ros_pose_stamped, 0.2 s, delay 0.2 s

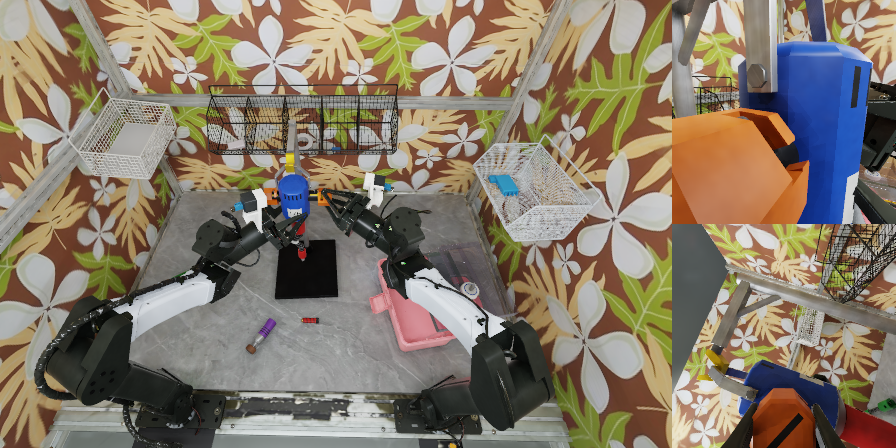R 353 -38 385, 53 82 23, 33 6 -94, 36. L 351 30 352, 50 -82 29, -85 -52 -1, 62. Camera -127 -66 871, 64 1 -77, 2 -100 0
right_pose: {position: {x: 0.3534, y: -0.0382, z: 0.3853}, orientation: {x: -0.611, y: 0.100, z: -0.314, w: 0.720}}
right_gripper: {position: 0.0357}
left_pose: {position: {x: 0.3507, y: 0.0304, z: 0.3522}, orientation: {x: 0.518, y: -0.296, z: 0.703, w: 0.388}}
left_gripper: {position: 0.0619}

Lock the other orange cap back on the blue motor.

right_pose: {position: {x: 0.3507, y: -0.0395, z: 0.3860}, orientation: {x: -0.608, y: 0.099, z: -0.316, w: 0.721}}
right_gripper: {position: 0.0238}
left_pose: {position: {x: 0.3505, y: 0.0306, z: 0.3522}, orientation: {x: 0.518, y: -0.296, z: 0.703, w: 0.387}}
left_gripper: {position: 0.0499}
